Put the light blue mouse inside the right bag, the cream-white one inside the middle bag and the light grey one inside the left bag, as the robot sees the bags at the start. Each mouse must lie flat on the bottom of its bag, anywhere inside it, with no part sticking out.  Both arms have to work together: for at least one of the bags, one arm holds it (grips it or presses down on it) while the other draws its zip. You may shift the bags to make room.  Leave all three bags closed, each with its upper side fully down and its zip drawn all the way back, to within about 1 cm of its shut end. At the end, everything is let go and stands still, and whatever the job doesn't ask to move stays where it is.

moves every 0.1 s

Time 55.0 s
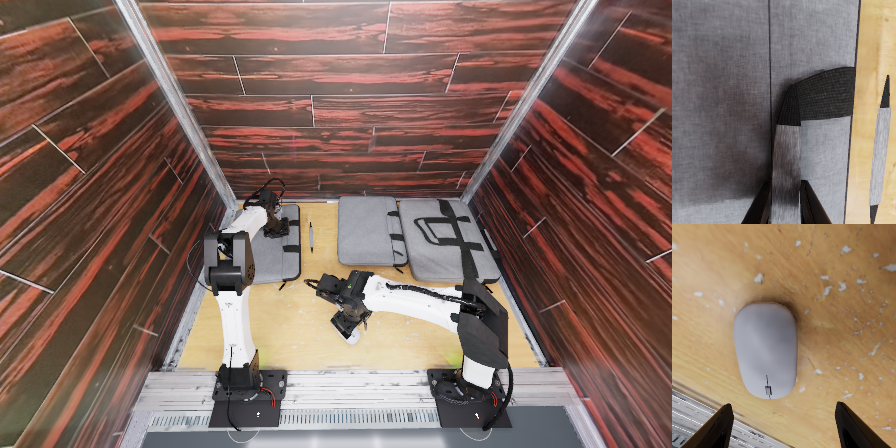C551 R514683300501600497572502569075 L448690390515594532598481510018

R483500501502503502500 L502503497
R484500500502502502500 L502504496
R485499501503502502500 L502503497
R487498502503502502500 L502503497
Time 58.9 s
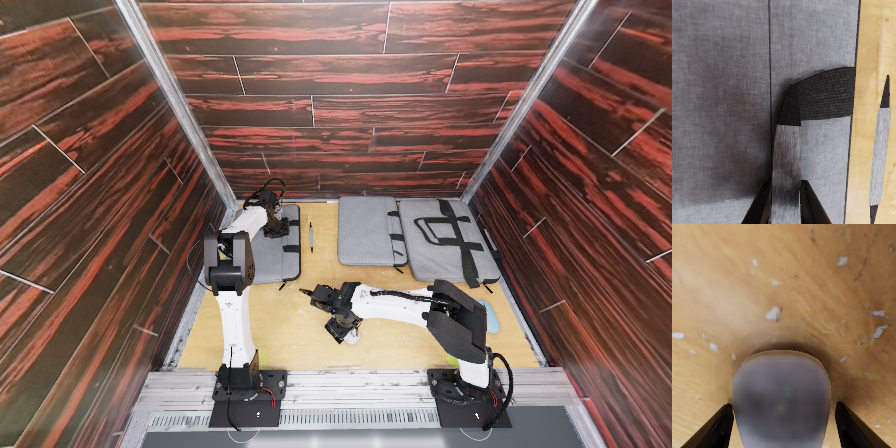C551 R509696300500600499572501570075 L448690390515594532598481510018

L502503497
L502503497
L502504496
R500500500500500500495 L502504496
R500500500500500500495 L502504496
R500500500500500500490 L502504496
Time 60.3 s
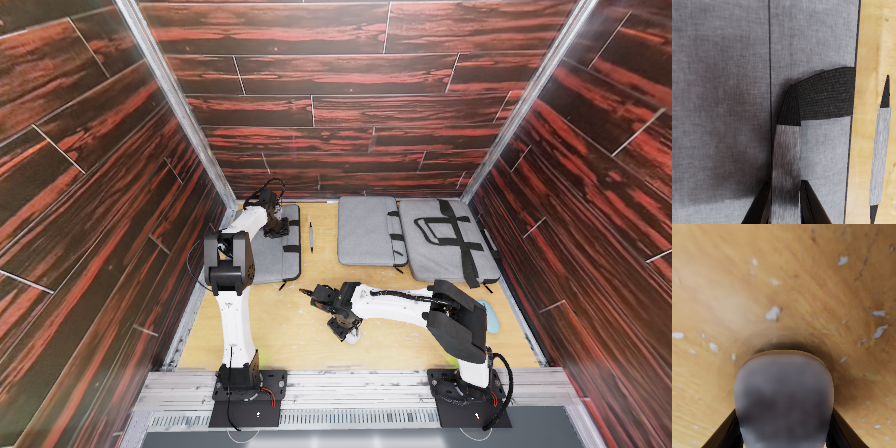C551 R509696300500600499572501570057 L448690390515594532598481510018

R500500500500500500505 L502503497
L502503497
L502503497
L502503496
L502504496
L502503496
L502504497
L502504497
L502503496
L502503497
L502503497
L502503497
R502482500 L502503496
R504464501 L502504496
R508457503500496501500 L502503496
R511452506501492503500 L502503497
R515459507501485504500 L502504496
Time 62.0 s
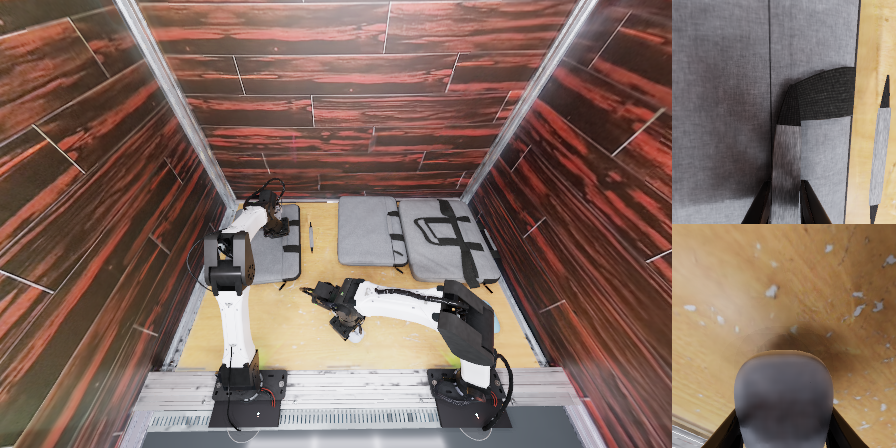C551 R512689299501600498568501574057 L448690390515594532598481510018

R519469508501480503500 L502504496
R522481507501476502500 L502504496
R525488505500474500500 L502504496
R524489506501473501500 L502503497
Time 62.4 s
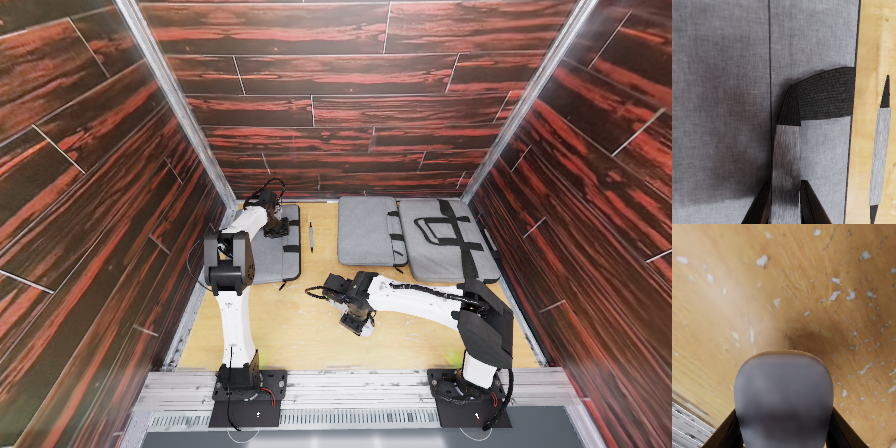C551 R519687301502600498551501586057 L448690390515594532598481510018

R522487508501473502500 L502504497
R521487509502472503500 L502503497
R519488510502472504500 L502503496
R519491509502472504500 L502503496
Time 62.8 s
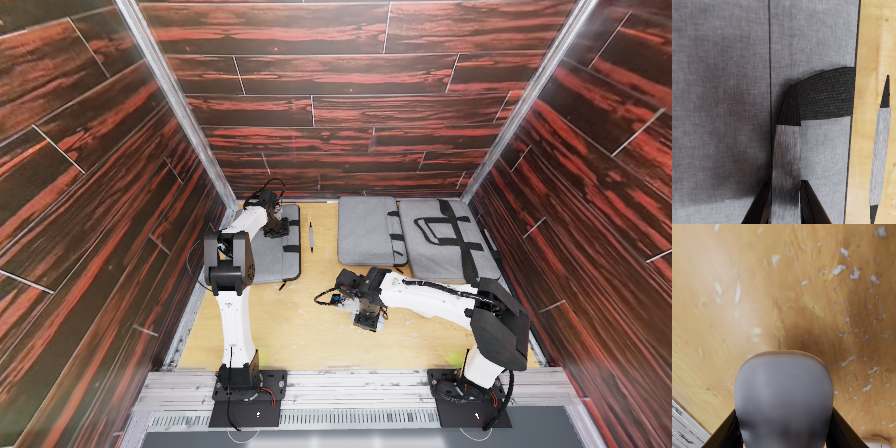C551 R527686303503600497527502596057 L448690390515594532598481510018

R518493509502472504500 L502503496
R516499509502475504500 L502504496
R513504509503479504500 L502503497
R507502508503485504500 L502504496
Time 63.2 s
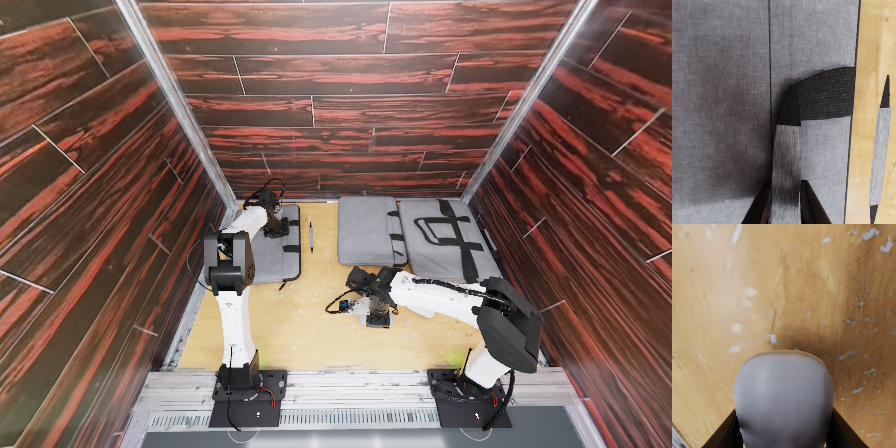C551 R534689305504600497507503600057 L448690390515594532598481510018

R501503507503491504500 L502503497
R497502507503495505500 L502504496
R497504506503498505500 L502504497
R498504505502499504500 L502503497
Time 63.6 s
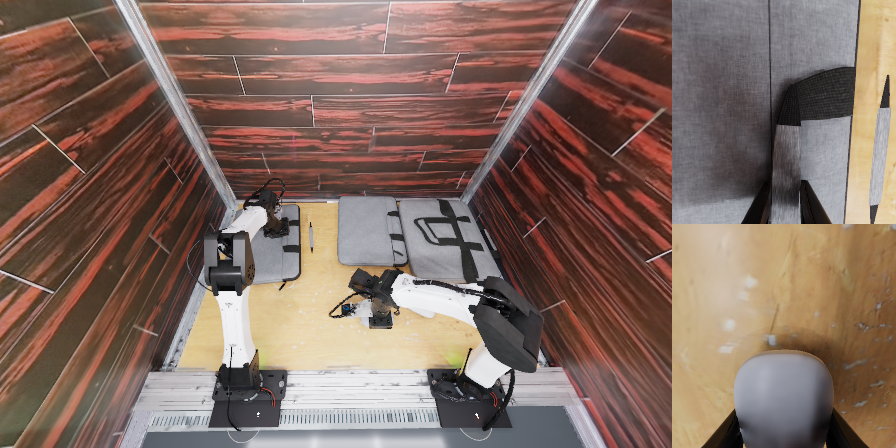C551 R536693305503600498499502600057 L448690390515594532598481510018

R497503506502500503500 L502503496
R496500506502500503500 L502503496
R497502504 L502503496
R499504503 L502504497
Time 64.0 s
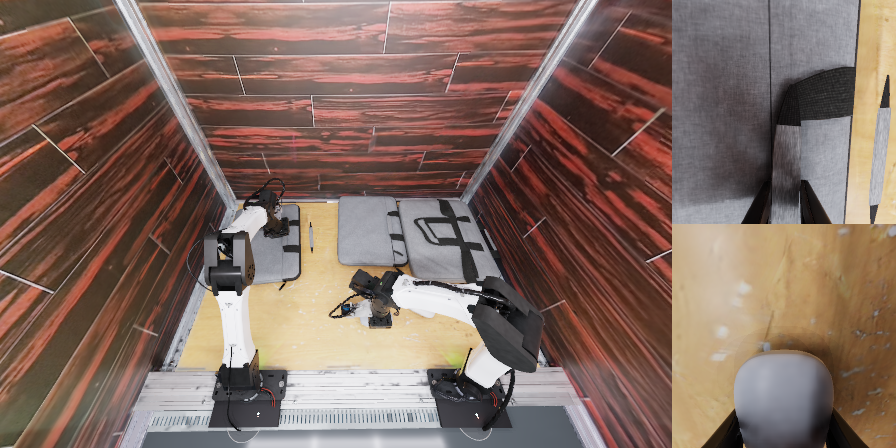C551 R535694306501600500498500600057 L448690390515594532598481510018

R500506503 L502504496
R499506503 L502504497
R499504503 L502503497
R499501503 L502503496
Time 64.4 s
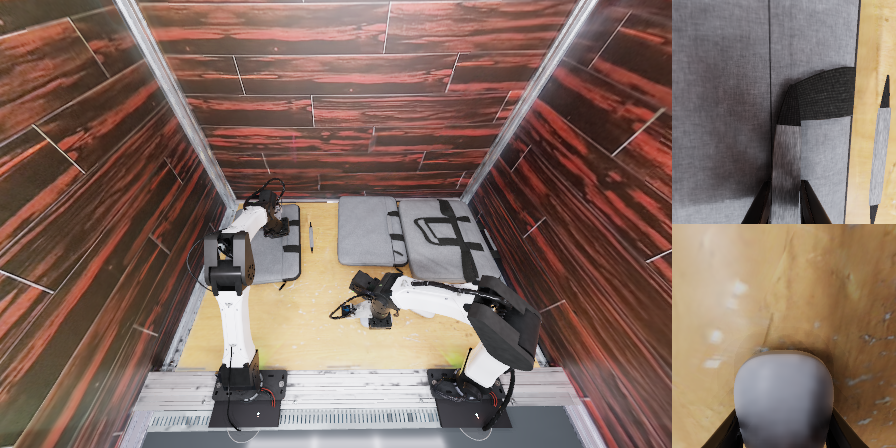C551 R535696306501600500498500600057 L448690390515594532598481510018

R499499502 L502504496
R500499502 L502504497
L502504496
L502503497
L502504496
L502503496
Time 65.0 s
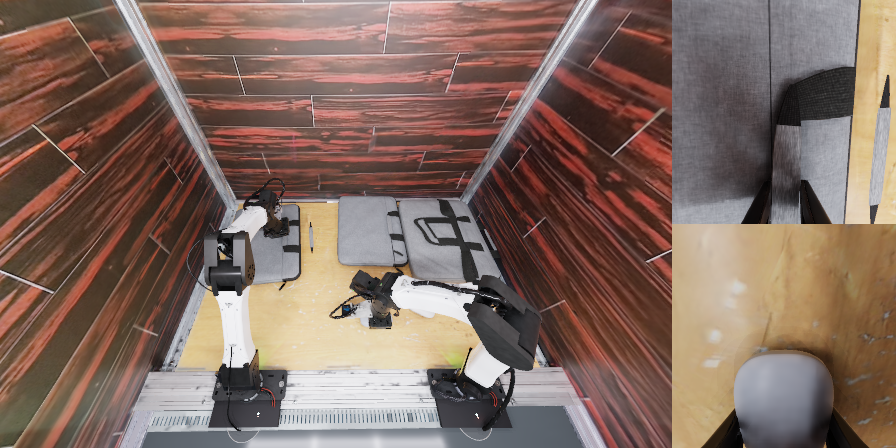C551 R535696306500600499499501600057 L448690390515594532598481510018

L502503497
L502504497
L502503497
L502503497
L502503497
L502503496
L502503497
L502504497
L502503496
L502504496
R498498500500500500520 L502504497
R499497500500500500519 L502504497
R498481500500500501512 L502503497
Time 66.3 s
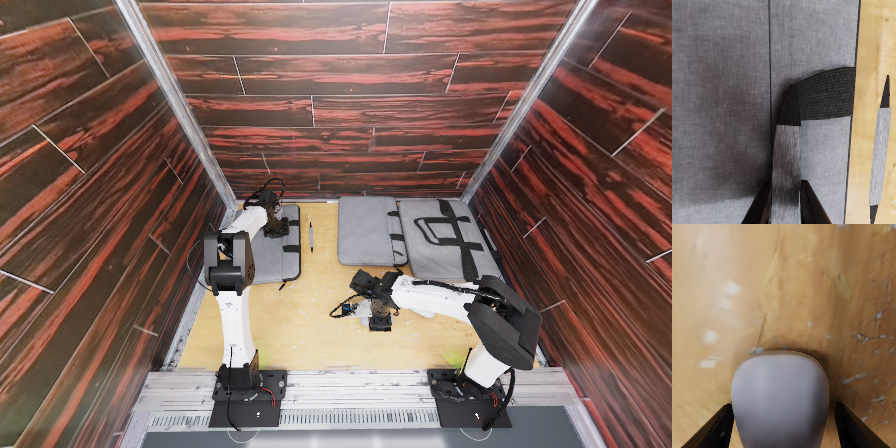C551 R535696307500600500499500600075 L448690390515594532598481510018

R499467499 L502503496
R500459498 L502503497
R498457495500506502500 L502502496
R498460490500511503500 L502500496
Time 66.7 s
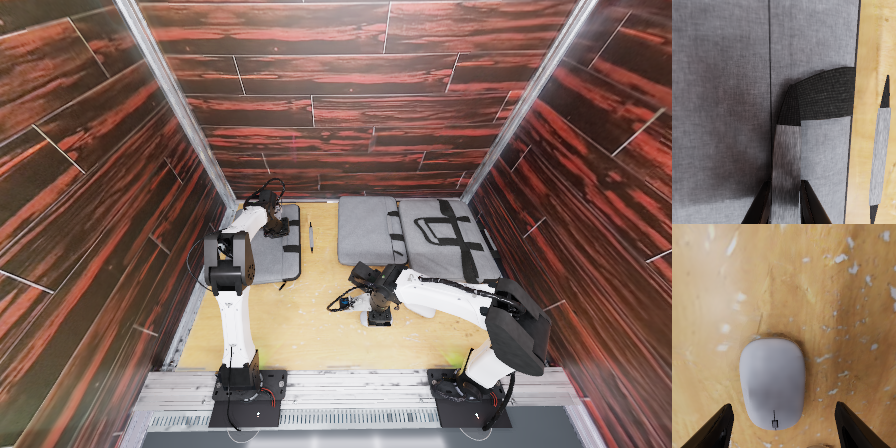C551 R533686309498600502500498600075 L448690390515594532598481510018

R492471485500518504500 L504491495
R486479483501523506500 L505482493
R481486482502526508495 L511479485
R481489486503529509495 L516476478499502499490
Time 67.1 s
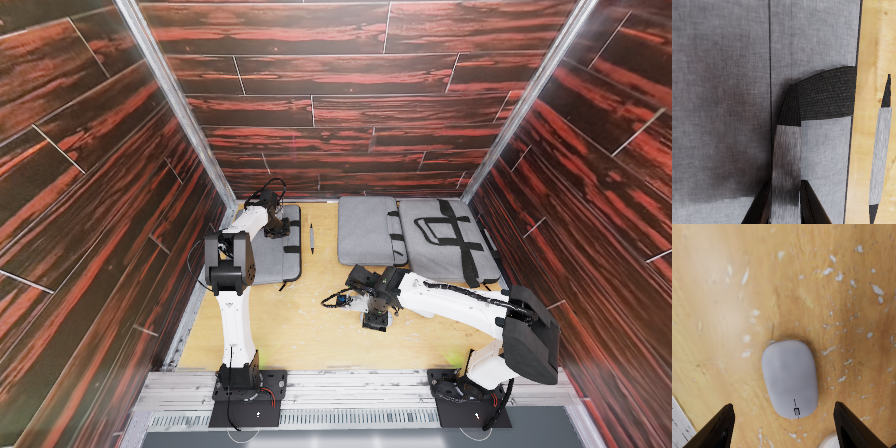C551 R529681304494600504518497598072 L449690389515594530598481509018

R479492488504530510491 L520476470
R478494489504531510494 L522476466
R477496488504531510492 L522476469
R477497489504531511495 L520477473504498499490
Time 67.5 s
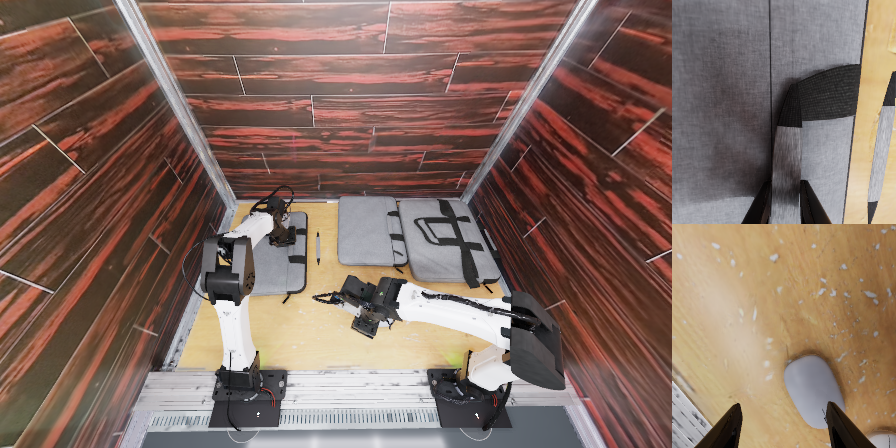C551 R522679300488599510542496590062 L457689377517595525598482505018

R477497490504531511493 L518478476505497499490
R477498491505532511495 L518478477505497499490
R477498491505532511493 L518479478506497499490
R477499491505532510495 L518479478506497499490
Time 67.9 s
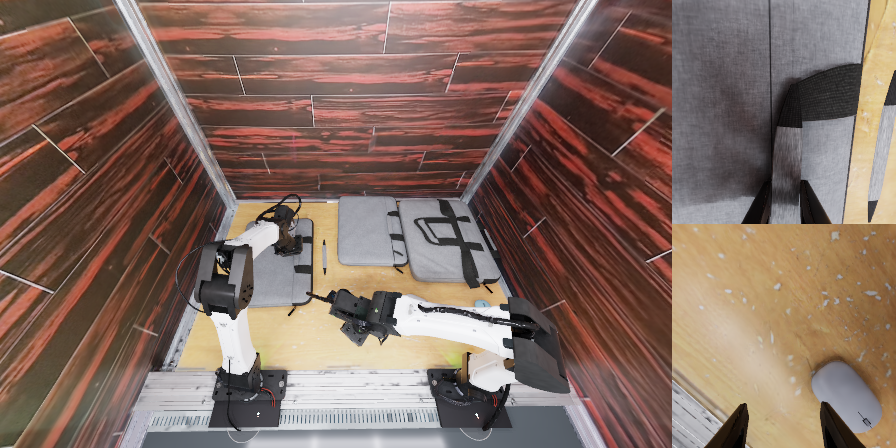C551 R515679297484597517562497578054 L463690367517596524598482504018

R476500493504532510493 L518479478506496499490
R474499494505532510495 L518480479506496498490
R472496495506532512493 L518480480506496498490
R472495495506532512495 L518481480507496498490
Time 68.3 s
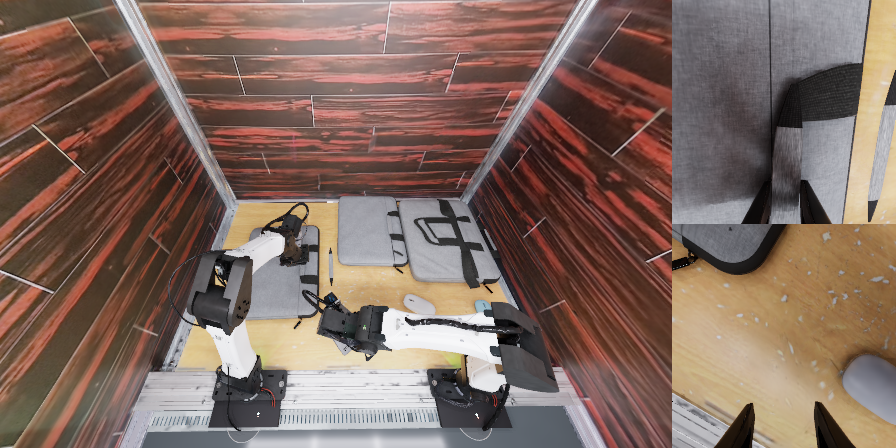C551 R508680293483595526582499557044 L471689356517596523598482503018

R473495495506532512493 L519481480507496498490
R474496495506532512495 L519482480507496498490
R476496494506532512493 L520483481506496498490
R478496493506532511495 L519485480506496498490
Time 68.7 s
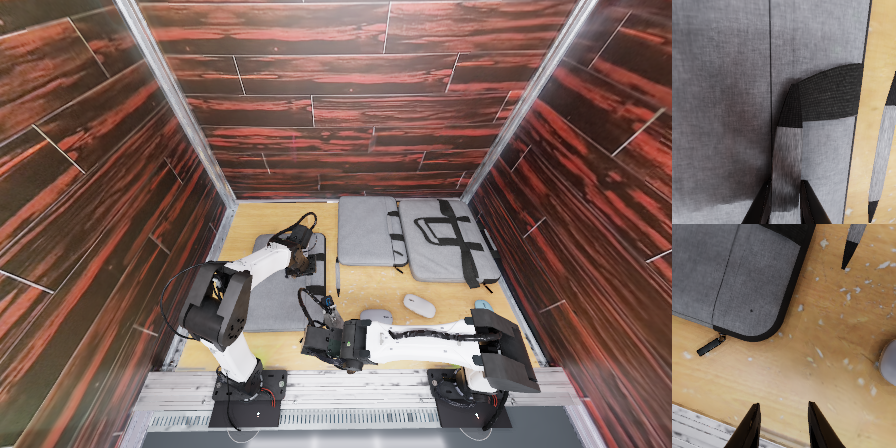C551 R499679290482592535594506534035 L478689345517596523598483502018

R479497494506532510493 L515487486506496498490
R481498494506532509495 L510489491506495498490
R484500494507531509493 L505492500506495498490
R487502494507531508495 L502494505505495497490
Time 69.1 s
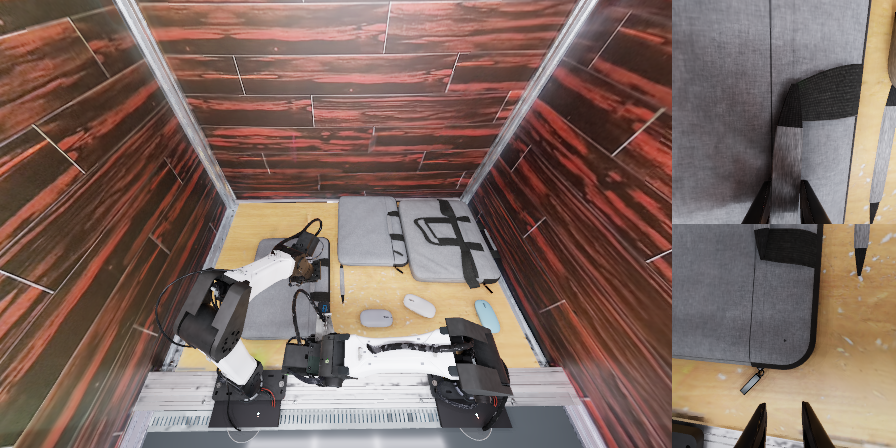C551 R490679286484589543599514508026 L481689341516596524599483501018

R490508495506524506500 L501496506505495497490
R492511497505517504500 L501497506504495497490
R496512498504511502500 L501498506504495497490
R495510498504507501500 L501499506504496497490
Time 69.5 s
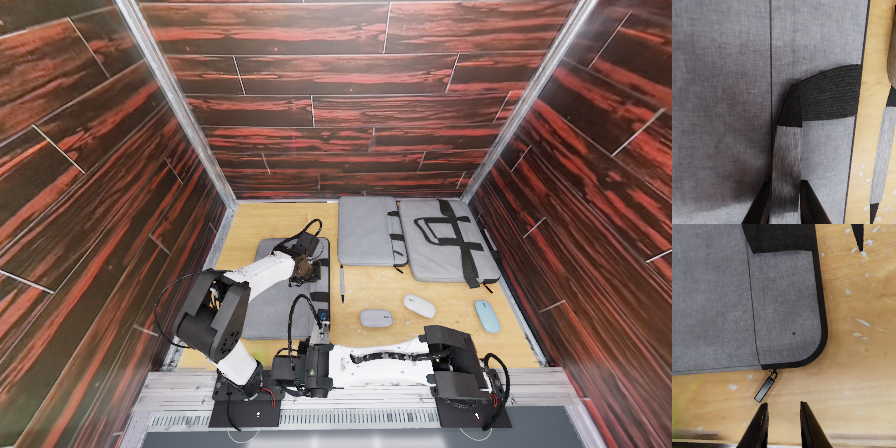C551 R487683285487587547598518494025 L481689341516595525599483501018

R494506497503505501500 L501499506504496497490
R494505497503504501500 L501500506503496497490
R495505498503503500500 L501501506503496498490
R496506498503503500500 L501501506503496498490
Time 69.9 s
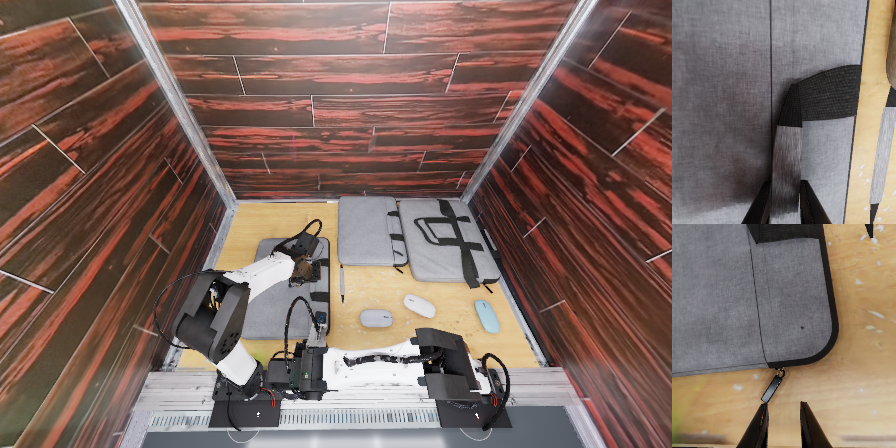C551 R484685284488587548598519491025 L481689341516595526599483501018

R497507497503503500500 L501502506503496498490
R498505497504502500500 L501502506503496498490
R499503498504502500500 L501502506503496498490
R499500499503502500500 L501502506503496498490
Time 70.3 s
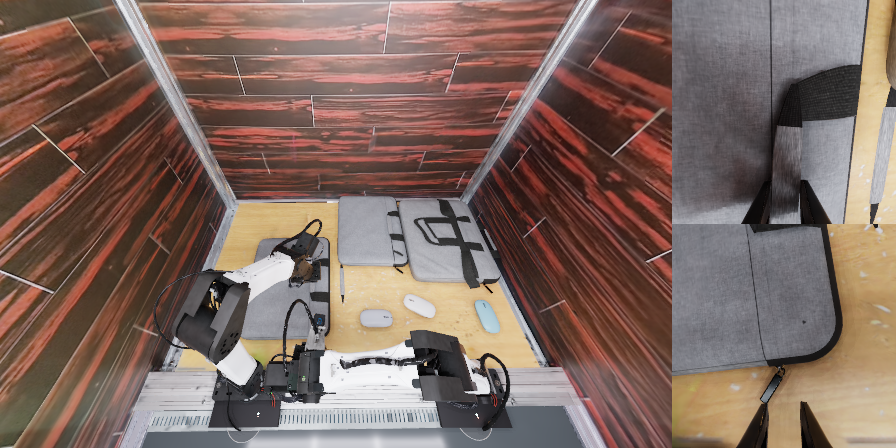C551 R483687283488587548598518490025 L481689341516595526599483501018

R499500500503502500500 L501502506503496498490
R500500500503502500500 L501502506503496498490
R501501500503502499500 L501502506503496498490
R502501500503501499500 L501502506503496498490
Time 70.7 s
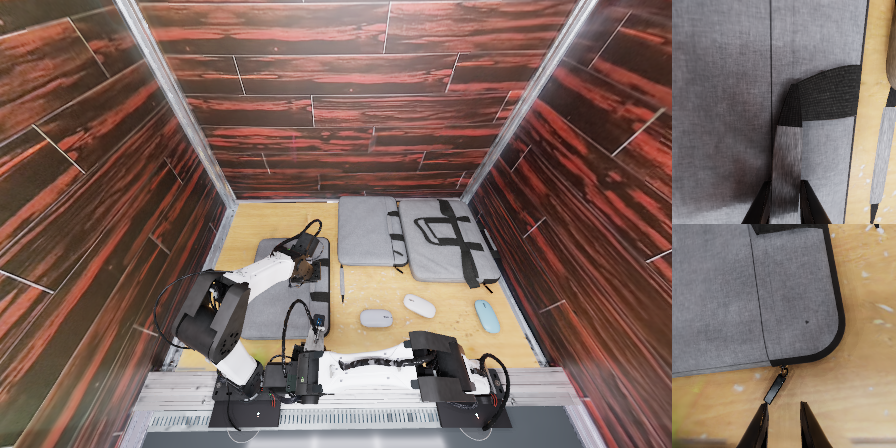C551 R483687283488586549598519490025 L481689341516595526599483501018

L501502506503496498490
L501502506503496498490
L501502506503496498490
L501502506503496498490
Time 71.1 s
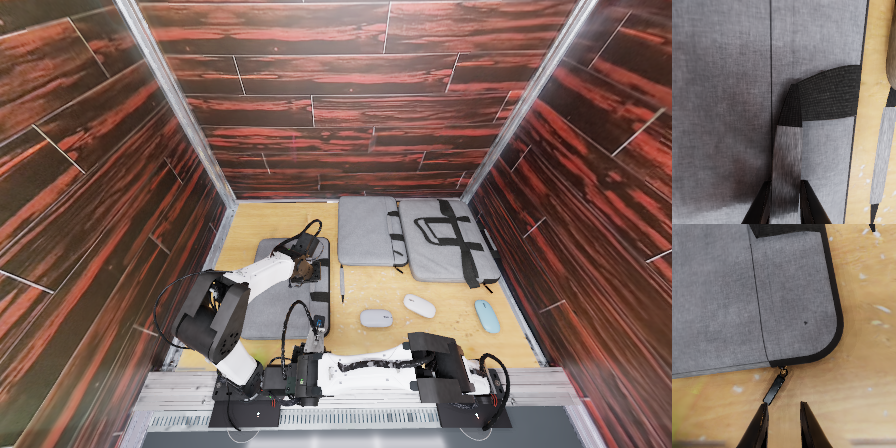C551 R483687283489585551598519489025 L481689341516595526599483501018

L501502506503496498490
L501502506503496498490
L501502506503496498490
R497504502500498500509 L501502506503496498490
R493507503500495500509 L501502506503496498490
R490511505500493500515 L501502506503496498490
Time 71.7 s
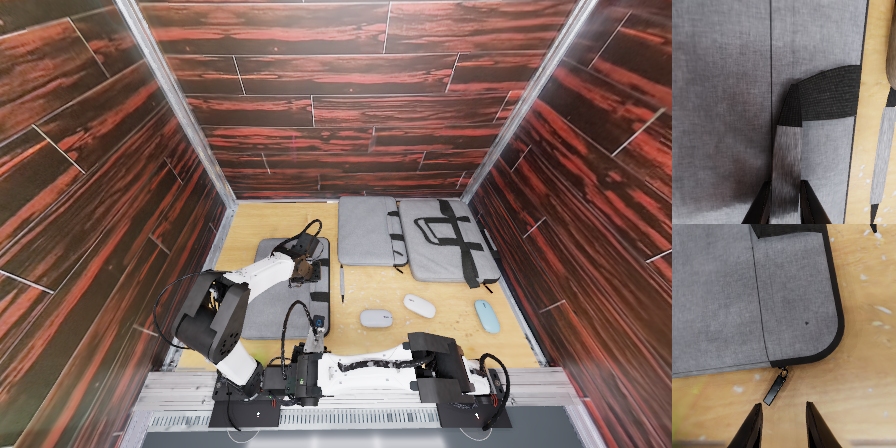C551 R483687283489585551598519490033 L481689341516595526599483501018

R489514506500491499511 L501502506503496497490
R492514504499492499506 L501502506502496497490
R495515504499494499500 L501502506502496498490
R497514503499496499500 L501502506502496498490
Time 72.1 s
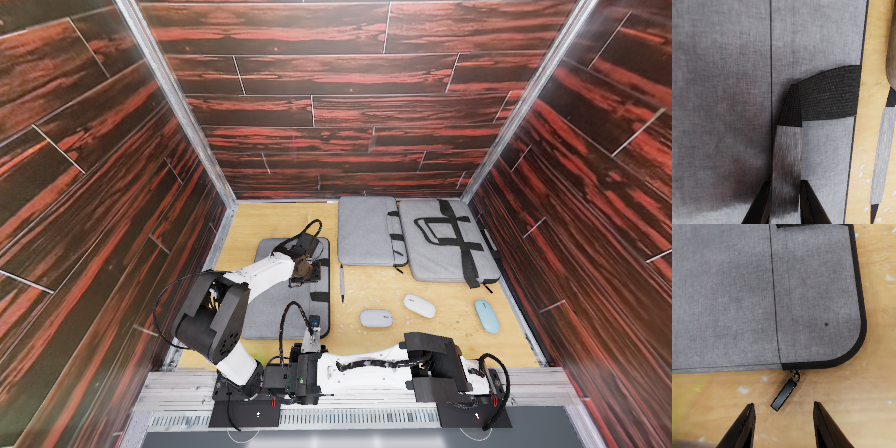C551 R480689284485585551598519497044 L481689341516595526599483501018

R498515502499497499500 L501502506502496498490
R499516502 L501502506502496498490
R500517501 L501502506502496498490
R499516501 L501502506502496498490
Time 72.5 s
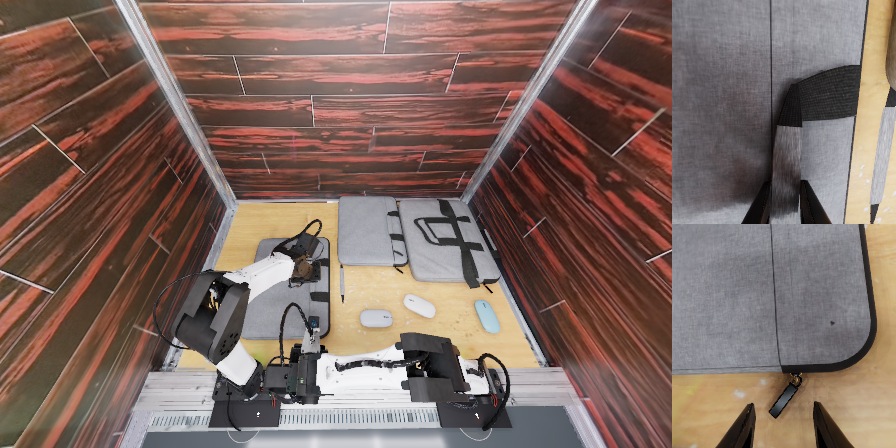C551 R480692284485585551598519498044 L481689341516595526599483501018

R499513502 L501502506502496498490
R499510501 L501502506502496498490
R500508501 L501502506502496498490
R501507502 L501502506502496498490
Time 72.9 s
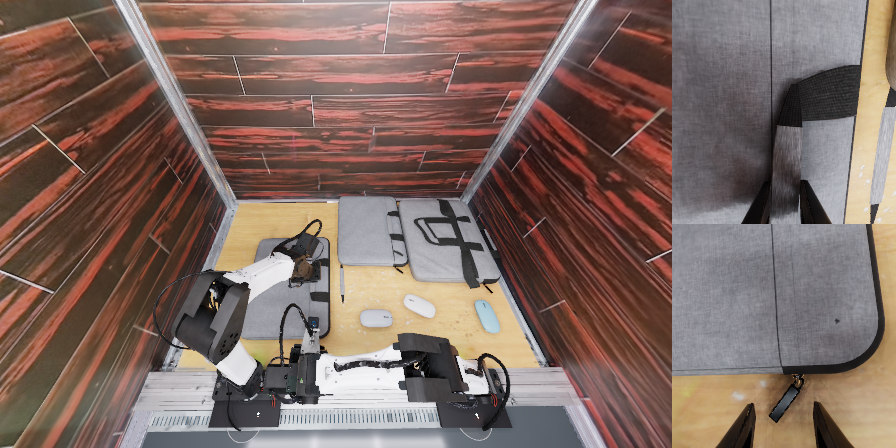C551 R479693284484585551598519498044 L481689341516595526599483501018

R501507502 L501502506502496498490
R502507502 L501502506502496498490
R501506501 L501502506502496498490
R500505500 L501502506502496498490
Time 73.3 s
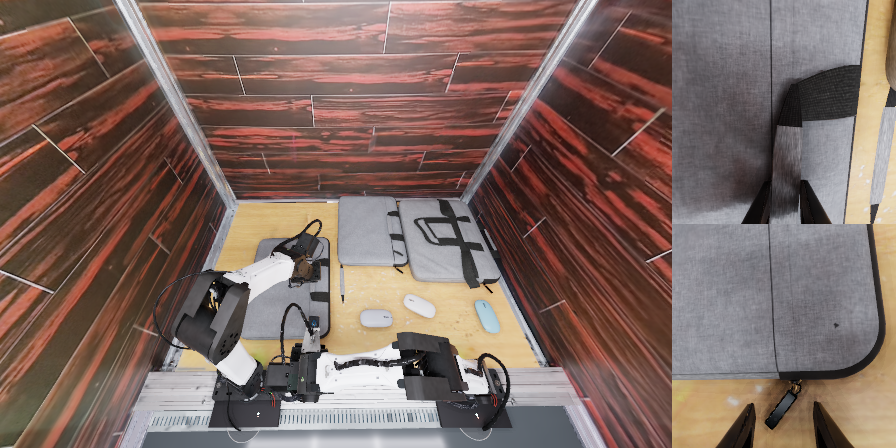C551 R480695285485585551598518499044 L481689341516595526599483501018

R499503499 L501502506502496498490
R500501498 L501502506502496498490
L501502506502496498490
L501502506502496498490
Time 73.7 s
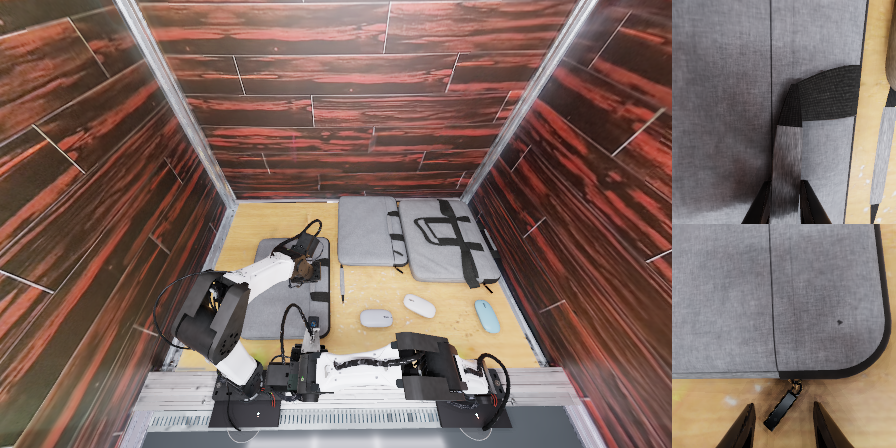C551 R480695284485585550598518499044 L481689341516595526599483501018

L501502506502496498490
L501502506502496498490
R501499500500501501490 L499504501502497498490
R502499499500501500490 L498506498501497498490
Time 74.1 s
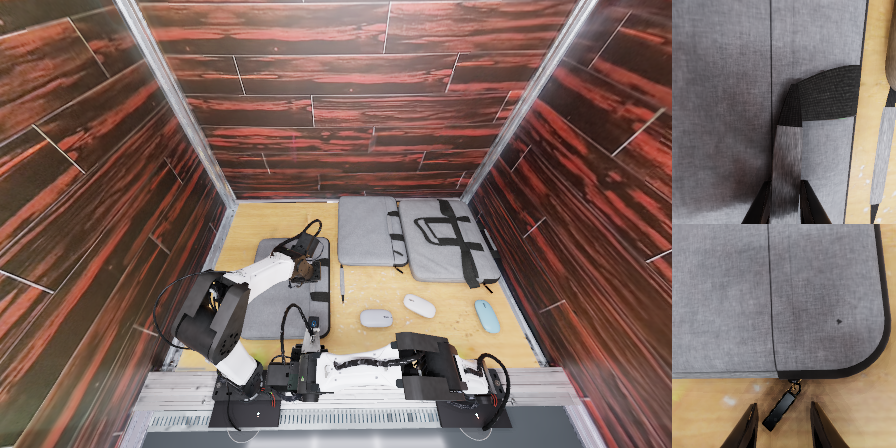C551 R480695284485586550598518499040 L481689341516595526599483501018

R503498499500501501494 L497508495501498499490
R502497499 L496509492
R502497499 L496509492
R504498498500500501488 L496509492
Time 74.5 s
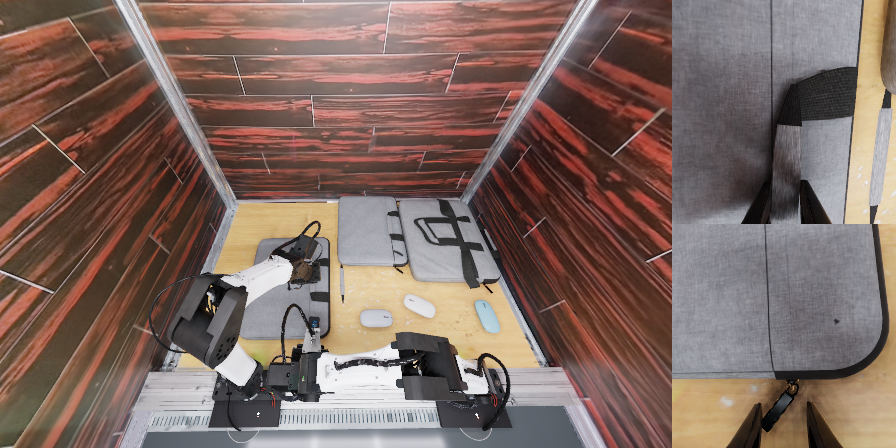C551 R481696285485585550598517499031 L481689341518594530598481502018

R506498498500500501488 L496509493
R507499497499500501483 L496509492497499501490
R506499497499501501489 L496509492497499501490
R504499497499501501483 L496509492497499501490
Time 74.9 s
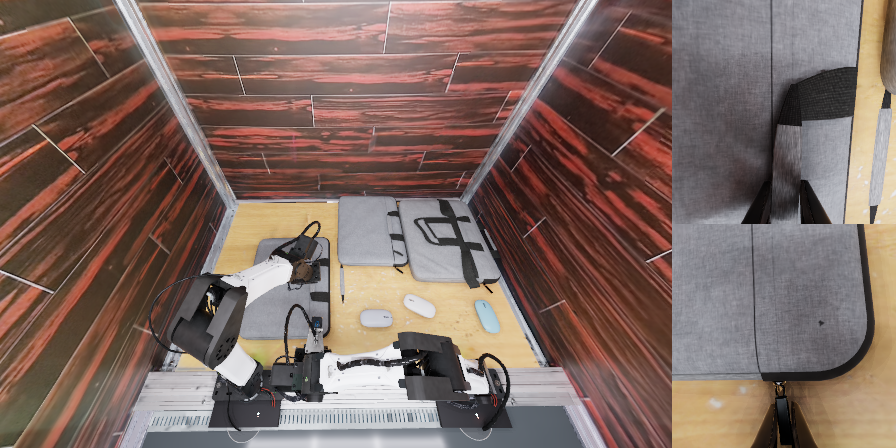C551 R482696285486585550599517499012 L481689341518594530598481502018

R502499497499501501488 L496509492497499501490
R502499497499501501491 L496509492497499501490
R503499497499501501491 L496509492497499501490
R503499497499501501491 L496509492497499501490
R503499498 L496509492497499501490
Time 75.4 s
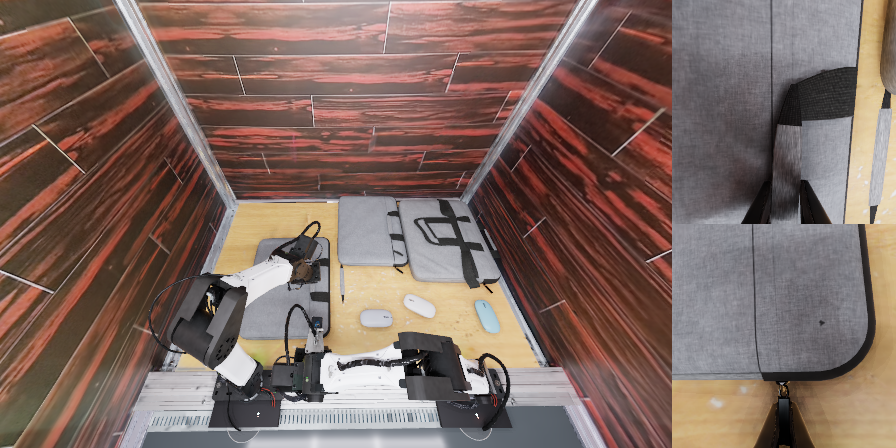C551 R482696285485585550598518499010 L481689341518594530598481502018

R503499499 L496509492497499501490
R502499499 L496509492497499501490
R501499498 L496509492497499501490
L496509492497499501490
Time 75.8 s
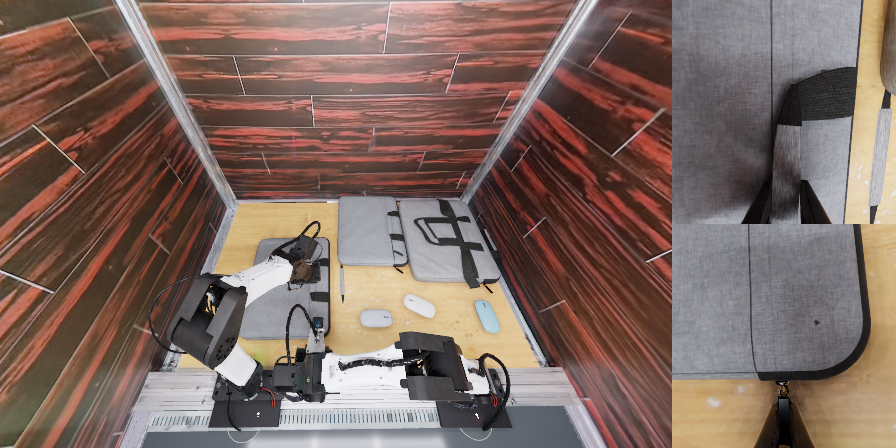C551 R483696285485585550598518499010 L481689341518594530598481502018

L496509492497499501490
L496509492497499501490
L496509492497499501490
L496509492497499501490
L496509492497499501490
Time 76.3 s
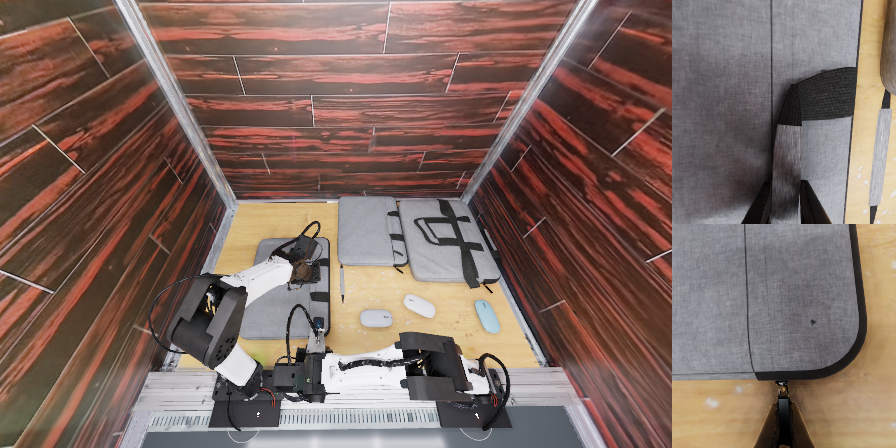C551 R483696285486585550598518498010 L481689341518594530598481502018

L496509492497499501490
L496509492497499501490
R506499499500493499491 L497507494497500500490
R512498500501487498491 L498506496498500500490
R517498500502481497491 L498506496
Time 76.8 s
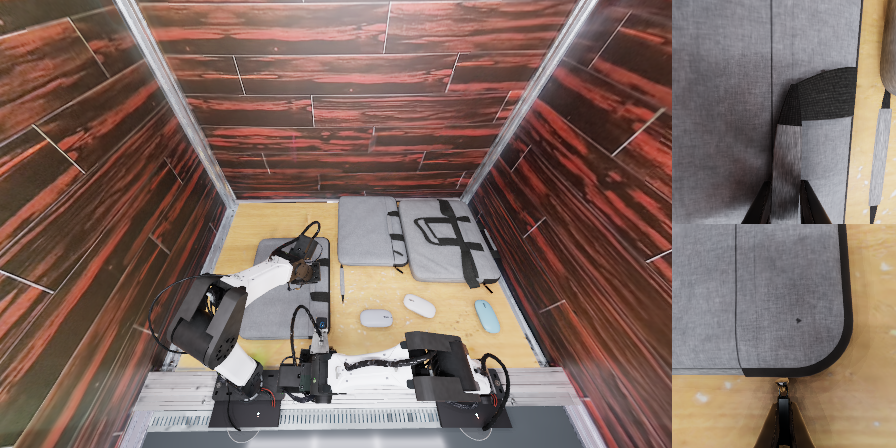C551 R487696284483585549598518503010 L481689341518594530598481502018

R514497501503477497491 L498506496
R512497501504474496491 L498506496
R511498501505472495491 L498506496
R512498500506470495491 L498506496
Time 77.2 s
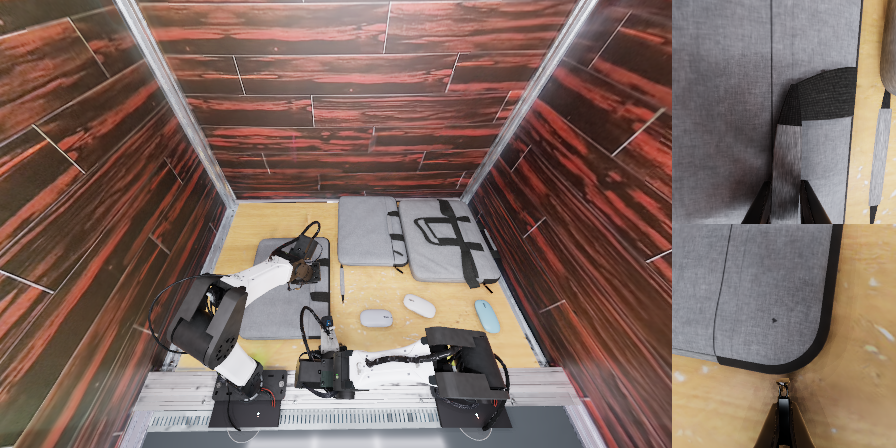C551 R492696284476585546597518519010 L481689341518594530598481502018

R513498500508470495491 L498506496
R514498500508469495491 L498506496
R513498498508468495491 L497506496
R515498500508468495491 L496506497
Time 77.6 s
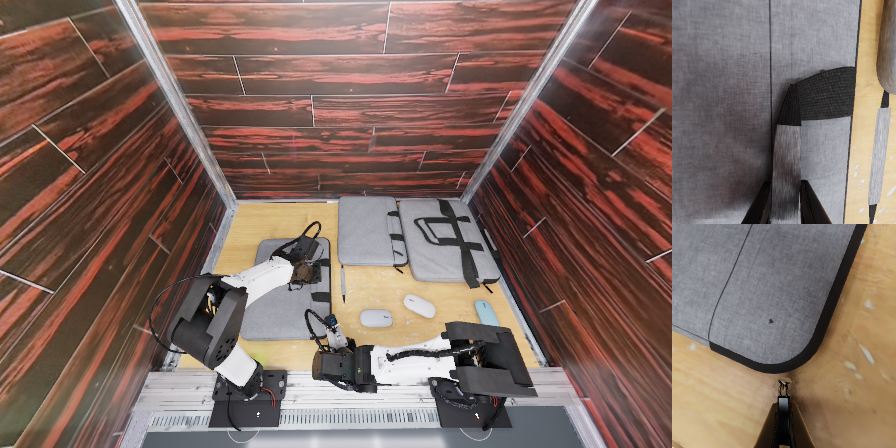C551 R497696285465584542589516542009 L482689340518594530598480502018

R515498502509468494491 L496506497
R514498505509468495491 L494506497
R513498506509468495491 L493506498
R513498507509468495491 L493506498
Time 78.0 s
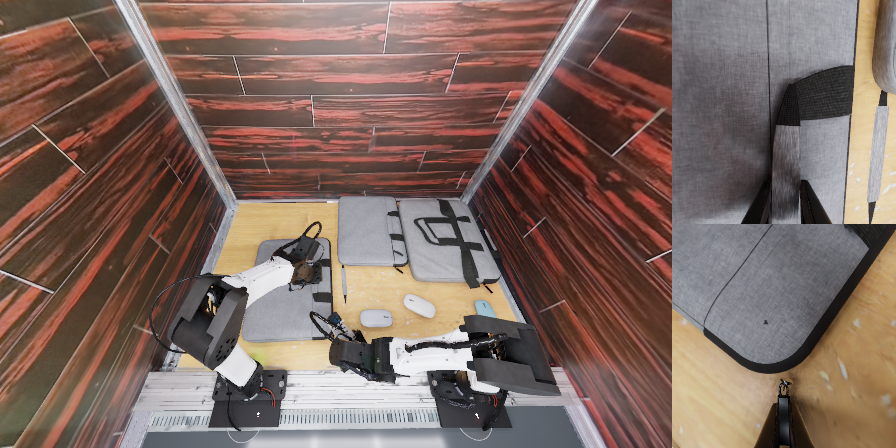C551 R503696288455582536574512566009 L483689340520594529598479502019

R512498508509468496491 L492506498
R511499510509468496491 L491506498499502503490
R511499512510468496491 L490505499500502503490
R509499514510469497491 L490505499500502503490
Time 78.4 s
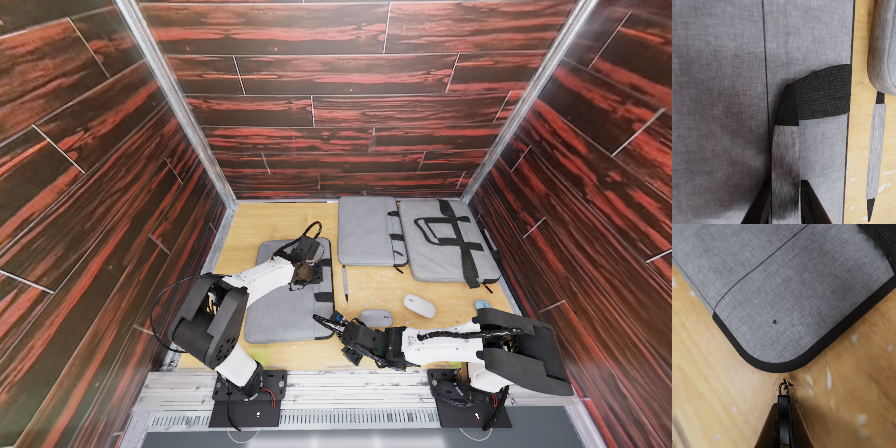C551 R506696291448581526557510581009 L484689340521593529597477502019

R508499515511469498492 L490505499500502504490
R505499517510472499492 L489506499500502504490
R503499518509474499492 L489505499500502504490
R501499521509478500492 L488504498500502504490
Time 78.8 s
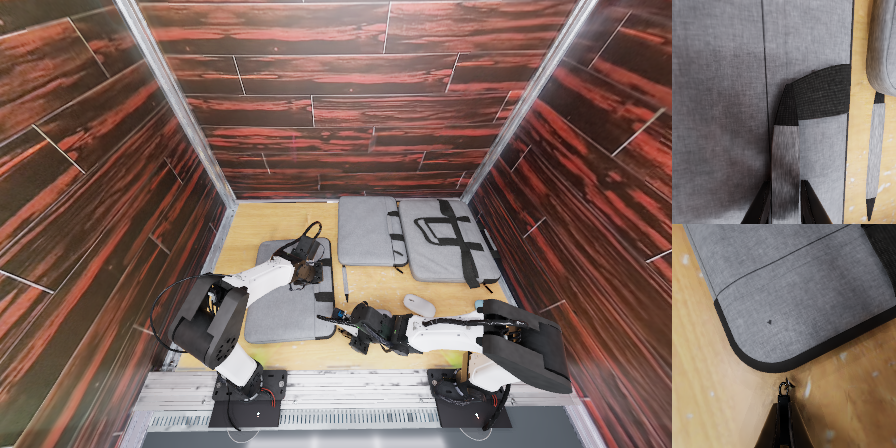C551 R509696296442580515534507594009 L484689340522593529597477502019

R498498523508481501492 L487502498500502504490
R493497525508482502492 L484498497499504504490
R488496528508482503492 L481495496499505505490
R482496530508482505492 L476492494500507505490
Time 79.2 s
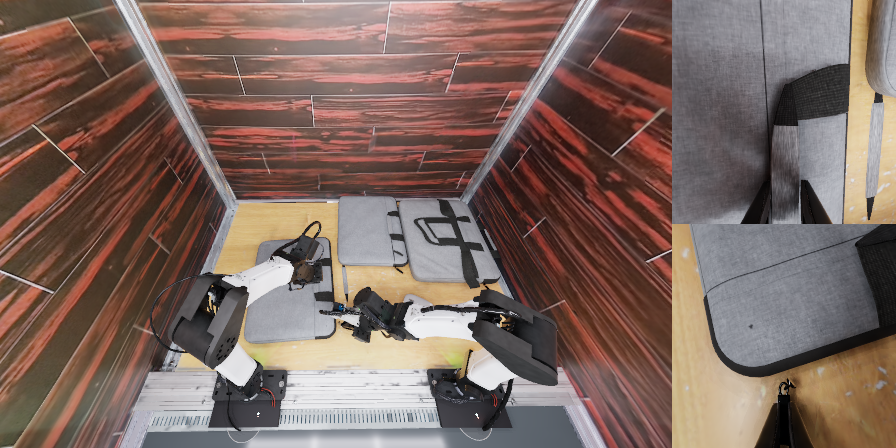C551 R508696302439579508520506598009 L484689341522593529597476502019

R478495531507483506492 L473489492500508505490
R475495530507487508492 L470490488500509505490
R473495528507491510492 L470490486500511505490
R471494527506497512492 L469490484501513505490
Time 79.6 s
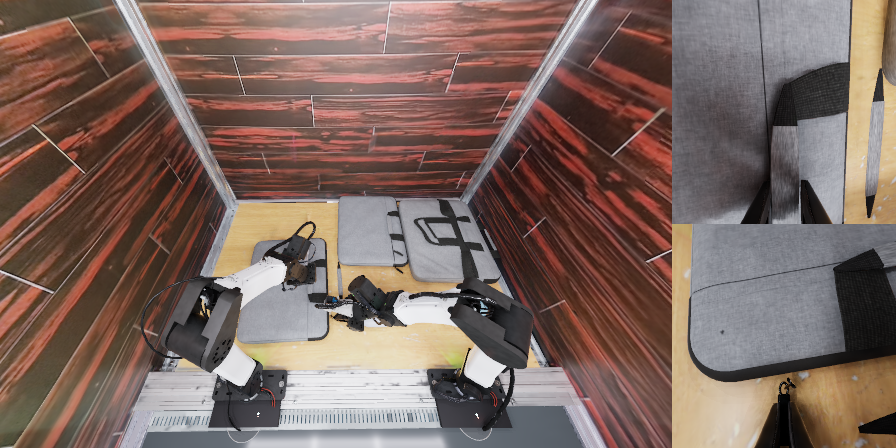C551 R502696306435576502509506599009 L479689339523593528597476499019

R470494529507501513492 L468490483501514505490
R470494531507505513492 L466490481501515505490
R470495532506508512492 L464490481502515505490
R470496532506511510492 L463491480502516505490
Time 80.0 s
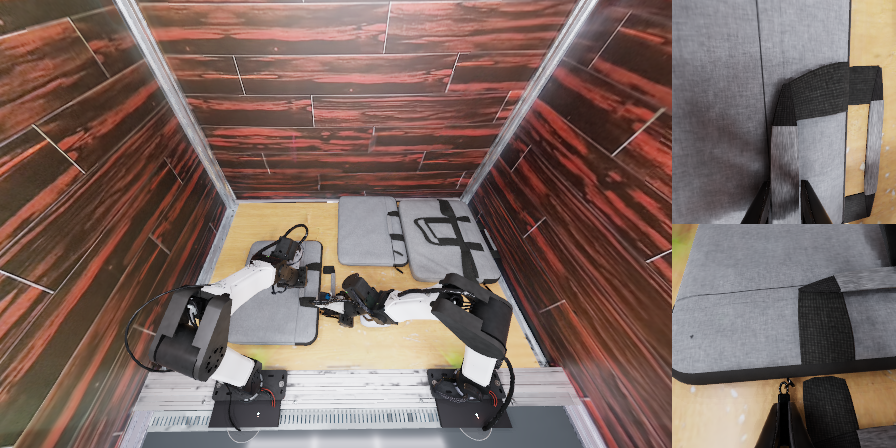C551 R493695310426567502507505600009 L473689336526593525597475492019

R472497533505513507492 L462491480502517506490
R475497534505515505492 L462492481502517506490
R477498536505516502492 L462492481502516506490
R481500538505517501492 L463493482503515506490
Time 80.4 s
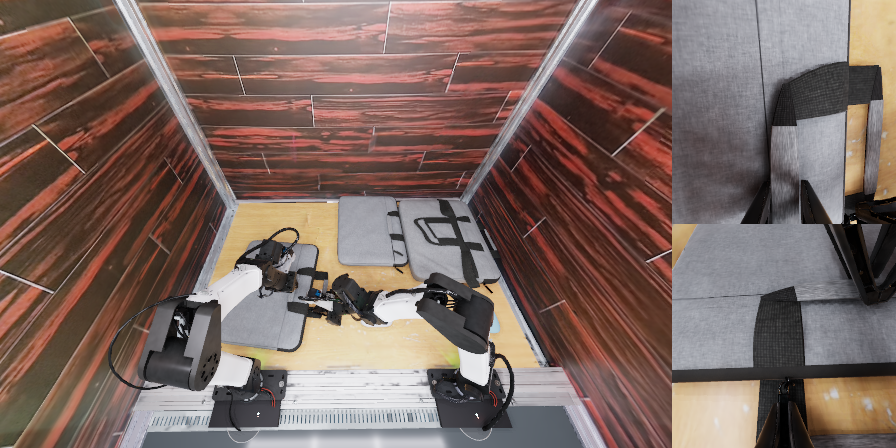C551 R483694312422562506512505599008 L465688332530593522595474482019

R484501539505517500492 L463493482503515507490
R489502541504517499492 L465494483503514507490
R492502543504517498492 L466494484503513507490
R498503546504516496492 L468494486503512507490
